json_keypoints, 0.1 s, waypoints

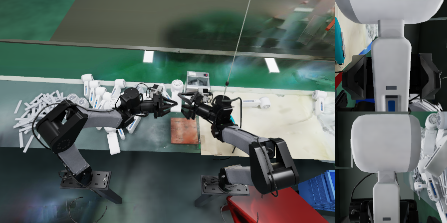R 299 -94 219, 46 89 -4, -6 -1 -100, 76. L 271 -68 221, 12 -99 -1, 2 -1 100, 21. Camera -173 -40 851, 55 0 -84, 4 -100 2
{"right": {"points": [244.1, -201.0, 223.4, 301.6, -93.8, 267.0, 296.2, -94.8, 171.4]}, "left": {"points": [257.0, 51.2, 222.3, 272.0, -68.1, 241.2, 271.0, -67.6, 200.3]}}

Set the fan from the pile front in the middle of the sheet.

{"right": {"points": [249.6, -192.7, 222.6, 312.2, -88.7, 267.1, 307.2, -89.0, 171.3]}, "left": {"points": [256.3, 51.2, 223.5, 271.7, -68.0, 231.7, 271.2, -67.7, 211.7]}}
